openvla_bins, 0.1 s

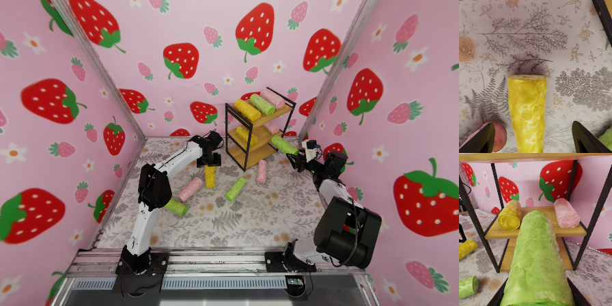R 303 1 730, -55 -51 66, 83 -41 38, 44. L -108 65 854, 0 41 91, 100 -6 3, 81. Camera 799, 0 -64 -77

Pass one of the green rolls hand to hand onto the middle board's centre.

128 128 128 128 128 128 44 128 128 129 127 128 128 222
